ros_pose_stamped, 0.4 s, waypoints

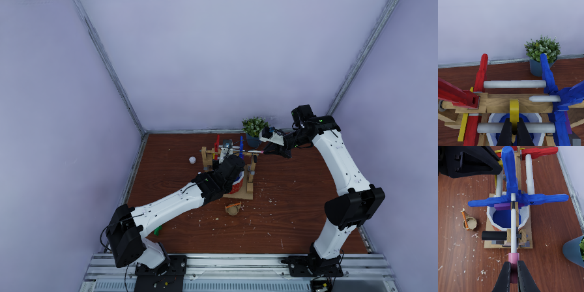R 361 -124 296, 13 69 -71, 99 -10 9, 11. L 346 34 277, 91 -9 -40, -10 -99 0, 8. Camera -104 50 895, 64 3 -77, 1 -100 -3
right_pose: {position: {x: 0.3606, y: -0.1239, z: 0.2957}, orientation: {x: -0.675, y: -0.633, z: -0.307, w: 0.221}}
right_gripper: {position: 0.0107}
left_pose: {position: {x: 0.3458, y: 0.0342, z: 0.2768}, orientation: {x: 0.834, y: -0.045, z: 0.549, w: 0.027}}
left_gripper: {position: 0.0075}

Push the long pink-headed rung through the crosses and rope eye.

right_pose: {position: {x: 0.3605, y: -0.1239, z: 0.2958}, orientation: {x: -0.675, y: -0.633, z: -0.307, w: 0.220}}
right_gripper: {position: 0.0000}
left_pose: {position: {x: 0.3509, y: 0.0305, z: 0.2794}, orientation: {x: 0.832, y: -0.044, z: 0.552, w: 0.030}}
left_gripper: {position: 0.0000}
